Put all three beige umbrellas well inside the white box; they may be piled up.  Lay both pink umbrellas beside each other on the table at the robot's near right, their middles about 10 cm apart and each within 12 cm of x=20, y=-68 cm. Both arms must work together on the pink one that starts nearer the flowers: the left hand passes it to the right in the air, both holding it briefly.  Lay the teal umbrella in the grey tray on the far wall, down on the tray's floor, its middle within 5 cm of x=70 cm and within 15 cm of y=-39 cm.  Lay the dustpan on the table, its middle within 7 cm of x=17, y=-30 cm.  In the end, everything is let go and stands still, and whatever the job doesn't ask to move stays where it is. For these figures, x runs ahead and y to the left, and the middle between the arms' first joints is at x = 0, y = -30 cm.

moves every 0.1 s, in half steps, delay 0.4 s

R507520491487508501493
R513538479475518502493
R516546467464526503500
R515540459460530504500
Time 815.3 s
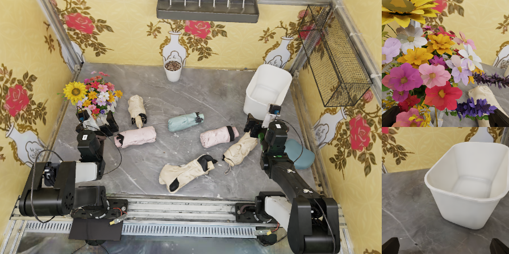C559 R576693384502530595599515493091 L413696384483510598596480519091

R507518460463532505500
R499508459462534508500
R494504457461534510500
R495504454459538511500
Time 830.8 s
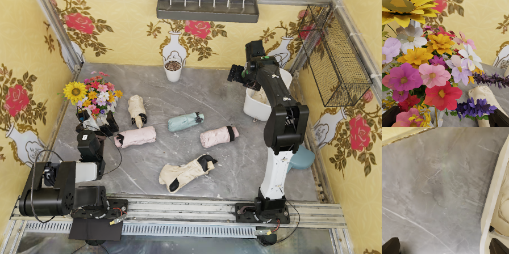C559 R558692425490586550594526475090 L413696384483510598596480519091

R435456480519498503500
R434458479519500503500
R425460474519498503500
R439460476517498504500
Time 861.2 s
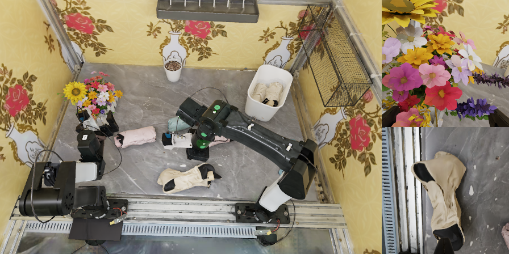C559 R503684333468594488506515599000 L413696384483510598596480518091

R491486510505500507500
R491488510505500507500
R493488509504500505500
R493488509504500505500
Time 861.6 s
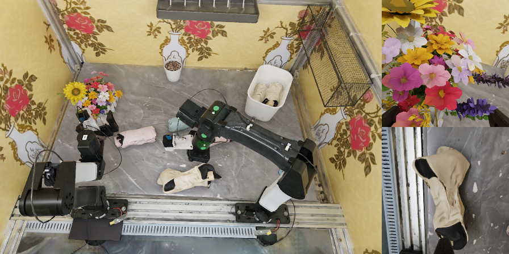C559 R505687332472595485506517598000 L413696384483510598596480518091

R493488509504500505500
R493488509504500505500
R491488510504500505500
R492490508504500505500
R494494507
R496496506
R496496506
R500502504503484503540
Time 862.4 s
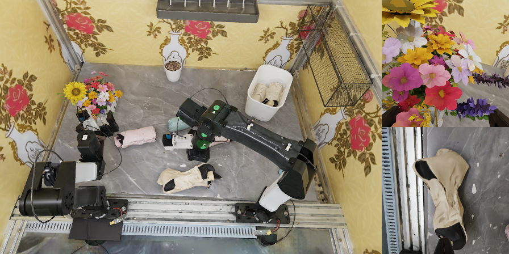C559 R504686332471595486505517598000 L413696384483510598596480518091

R503508503503470501540
R505518502504456498540
R508526503502448495540
R492534517507458501540
R480534524509470507525
R473530527512480512509
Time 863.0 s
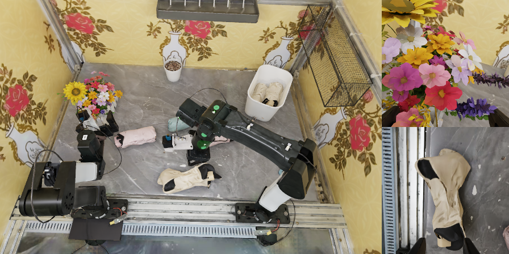C559 R504687331472595484498516599042 L413696384483510598596480518091

R483532516508488508500
R494534507501492502500
R501530502
R504528498499496498500
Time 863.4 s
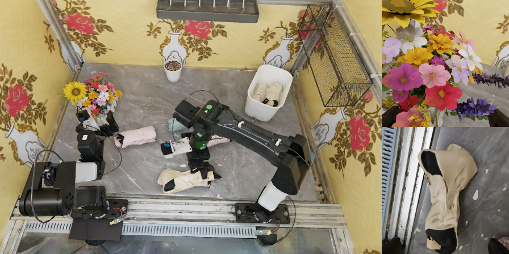C559 R503691332476595480479515597088 L413696384483510598596480518091

R506526498498498496500
R505522496
R505522496498498496500
R507522495
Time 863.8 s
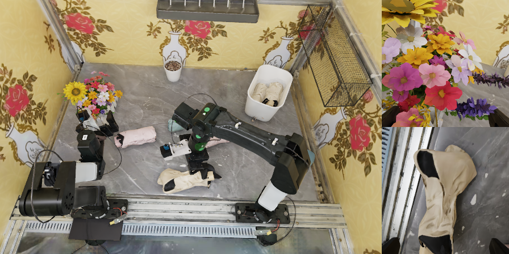C559 R503695332476595480476514596090 L413696384483510598596480518091

R504516498
R503512501
R499508503
R499508503
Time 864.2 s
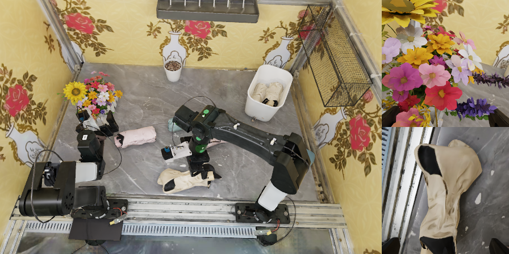C559 R504698331478595479476516596090 L413696384483510598596480518091

R499508503
R501508502
R501508502
R501506502
R501504502
R501504502
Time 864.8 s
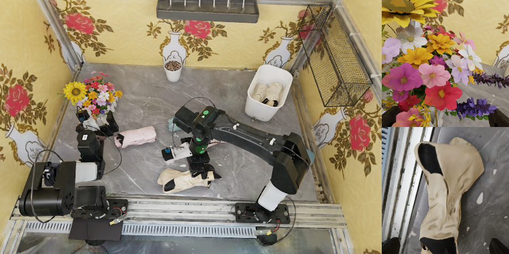C559 R504699331478595478476516596090 L413696384483510598596480518091

R501504502
R501504502
R501504502
R501504502
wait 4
